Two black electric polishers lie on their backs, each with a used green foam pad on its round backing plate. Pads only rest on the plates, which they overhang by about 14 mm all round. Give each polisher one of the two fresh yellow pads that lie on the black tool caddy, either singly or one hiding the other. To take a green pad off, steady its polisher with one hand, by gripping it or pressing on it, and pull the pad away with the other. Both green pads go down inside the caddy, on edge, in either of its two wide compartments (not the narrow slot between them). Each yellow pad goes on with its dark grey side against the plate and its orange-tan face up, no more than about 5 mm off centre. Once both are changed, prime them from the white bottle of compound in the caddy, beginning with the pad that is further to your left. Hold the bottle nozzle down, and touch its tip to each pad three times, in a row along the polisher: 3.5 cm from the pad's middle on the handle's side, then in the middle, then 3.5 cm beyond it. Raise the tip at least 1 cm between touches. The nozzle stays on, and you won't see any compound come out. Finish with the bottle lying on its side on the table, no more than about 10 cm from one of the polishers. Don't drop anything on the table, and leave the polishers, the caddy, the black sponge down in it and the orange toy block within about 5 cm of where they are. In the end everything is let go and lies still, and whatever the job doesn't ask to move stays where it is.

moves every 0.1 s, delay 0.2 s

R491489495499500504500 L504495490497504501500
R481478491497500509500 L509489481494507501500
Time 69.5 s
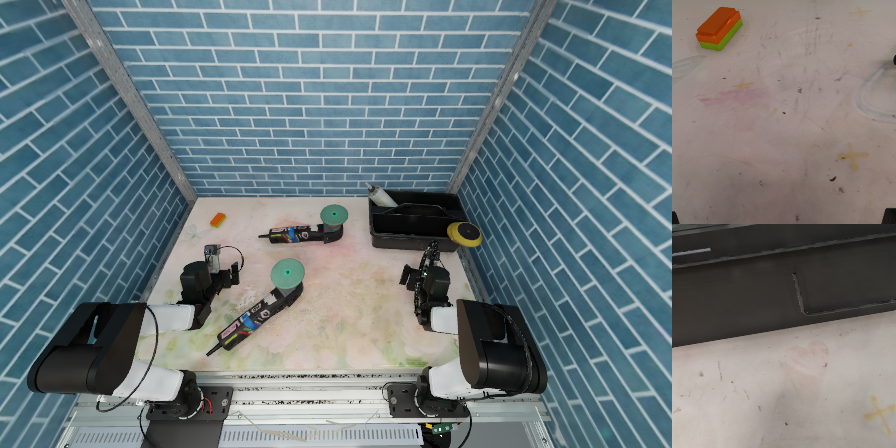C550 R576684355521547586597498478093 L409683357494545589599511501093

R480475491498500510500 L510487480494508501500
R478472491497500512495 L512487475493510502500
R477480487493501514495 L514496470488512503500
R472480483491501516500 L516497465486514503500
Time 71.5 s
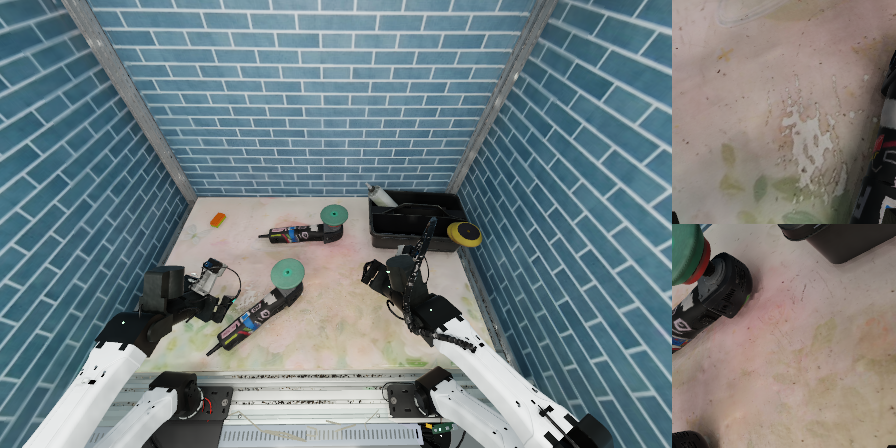C550 R533655336483564575584549477079 L424663322524576561587511451093

R472492490497505513500 L513498474492512501500
R473492491497506513500 L512504475492512501500
R470491490497506514500 L511509475491512501500
R462489488497504515500 L513513474490513501500
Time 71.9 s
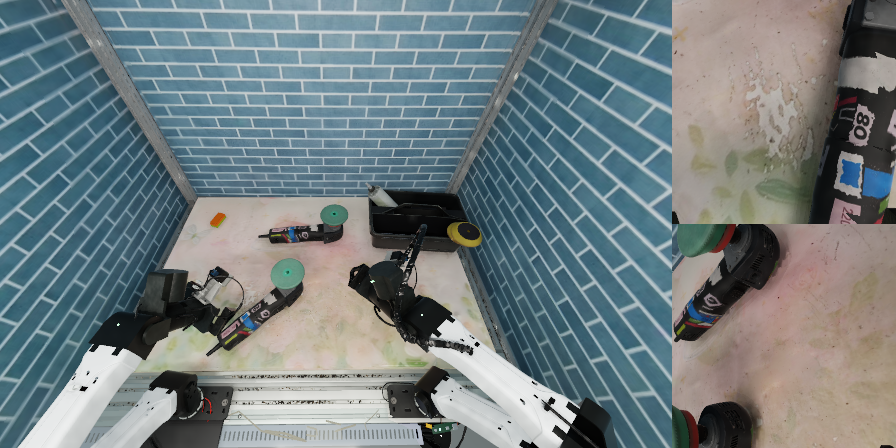C550 R523655331475565572578557475076 L427664315529581551581508441093

R470488493498504513500 L511512477491512500500
R470486495499505514494 L509514480492510500500
R466485494499506516494 L508517481492509500500
R458484491499504518500 L508520481492509500500
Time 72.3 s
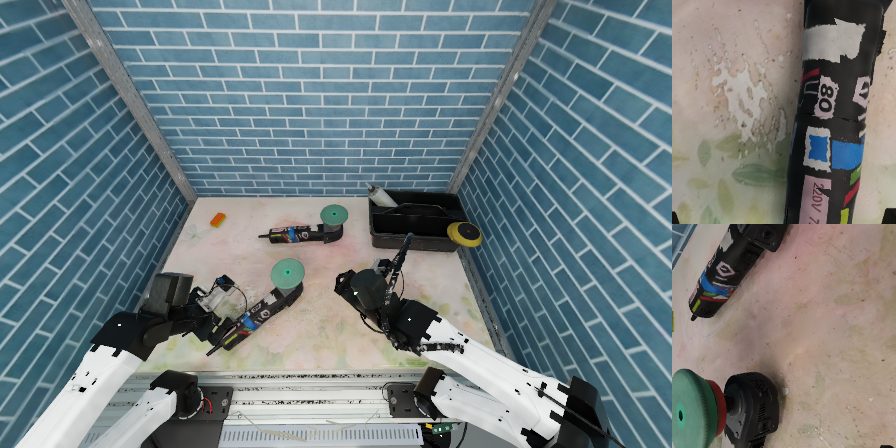C550 R513655326469566568572563471074 L430666310532585542574506433093

R466484494499505515500 L507517483493508500500
R466485497499505516500 L506514486494506499500
R464485498499505517500 L505511488495505499500
R462487497499504518500 L505511488495505499500
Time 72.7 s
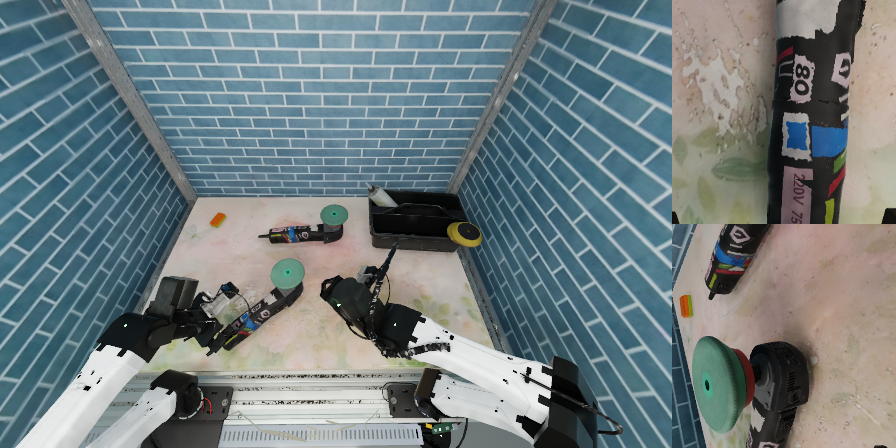C550 R501655322461565565563571467070 L431670307533587536569504428093

R466487497499504516500 L505510489495505499500
R473489504500504515500 L504508491496504499500
R478491510501504514500 L504506492496503499500
R482494513501503512500 L503505492497503499500
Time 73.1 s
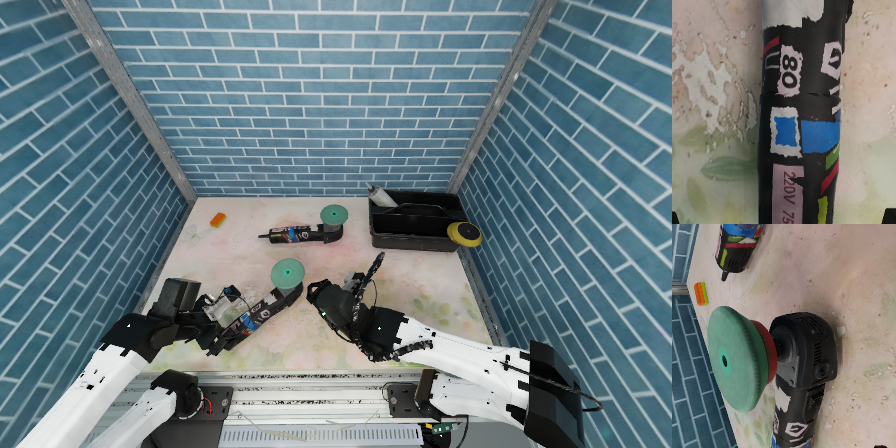C550 R493656319455563563555575464070 L432672306534588534568502426093

R485496511501502511500 L503505493497502499500
R487498508501501509500 L503504493497502499500
R491499506500500507500 L503504493497502498500
R492502505500500506500 L503504493497502498500
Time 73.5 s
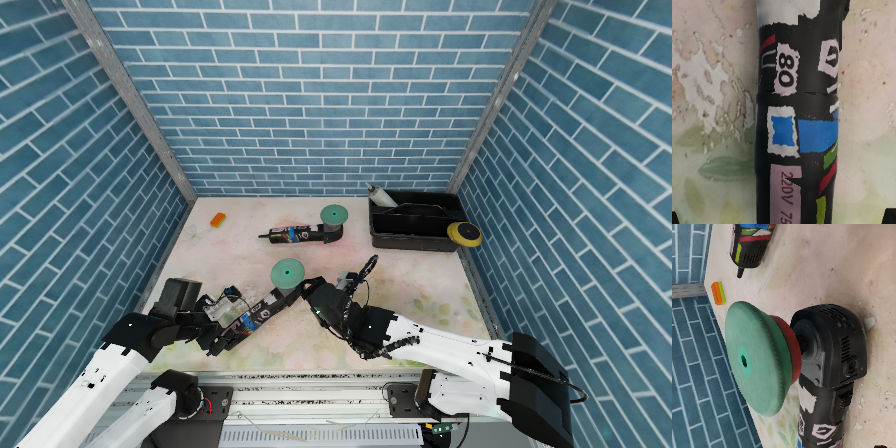C550 R487656322450558564546581463070 L432672306534588533567502426093

R493504505499500505500 L502504493497502499500
R492506504499500505500 L503504493497502499500
R493506504499499504500 L502505493497502499500
R495504502500499504500 L502504493497501499500
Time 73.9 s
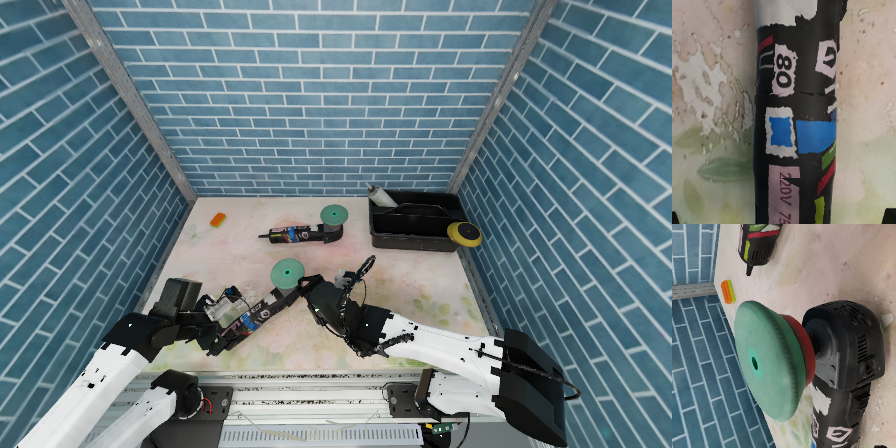C550 R486656323448557564543582462070 L432672305534588533567502426093

R497502502 L502504493497501499500
R498501501 L502505493497501499500
R498500501 L502505493497501499500
R498501500 L502504493497501499500
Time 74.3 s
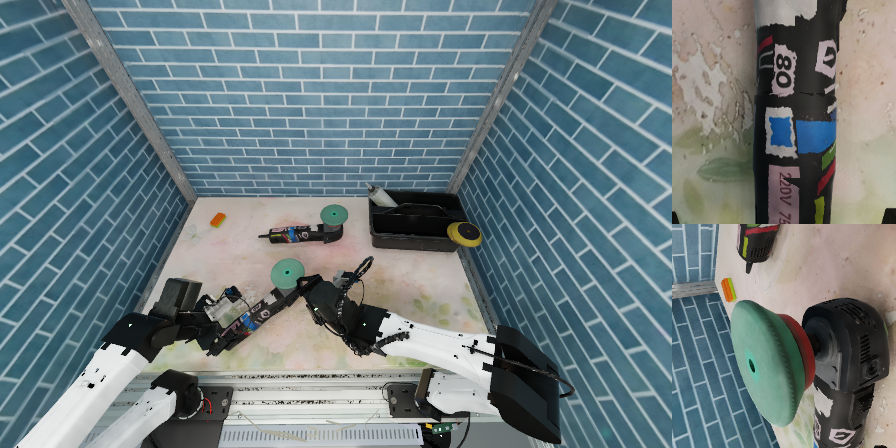C550 R485657324447556564541583462070 L432672305534588533567502425093

R499502500 L502504493497501499500
R499502500 L502504493497501499500
R499502500 L502504494497501499500
R499502500 L502504493497501499500
R499502500 L501504494497501499500
R499502500 L501504494497501499500
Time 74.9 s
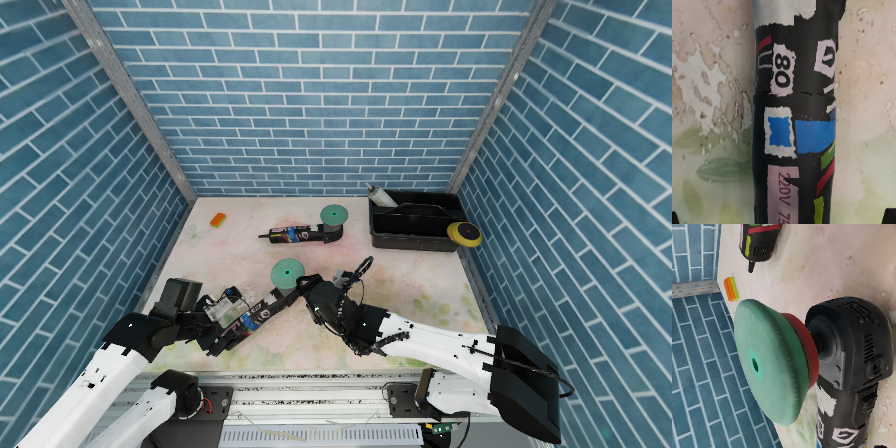C550 R485657324446555564540583462070 L432672305534588533566502425093

R499502500 L501504494497501499500
R499502500 L502504494497501499500
R499502500 L502504494497501499500
R500502500 L502503494497501499500
R500502500 L501503495
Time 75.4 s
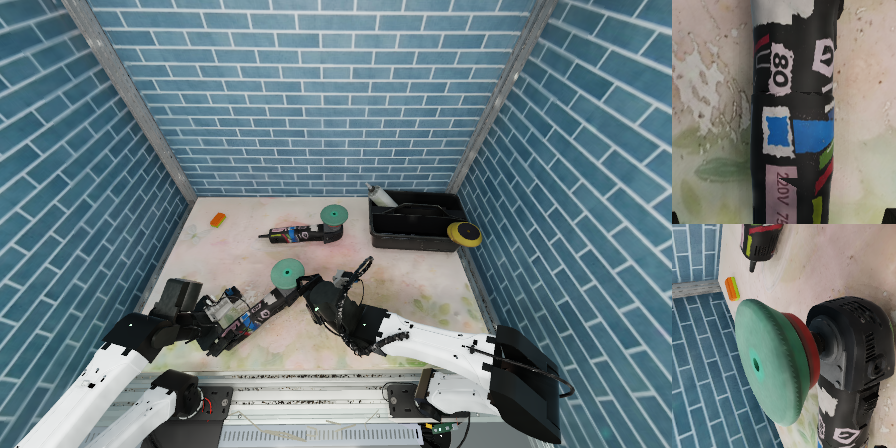C550 R484657324446555564540583462070 L432673305534588532566502425093

R500502500 L501503495
R499502500 L501502496
R500502500 L501502496
L501502496
L501502496
L501502496
L501502496
R494505506500500500494 L504512500
R489508512500500500494 L508522503
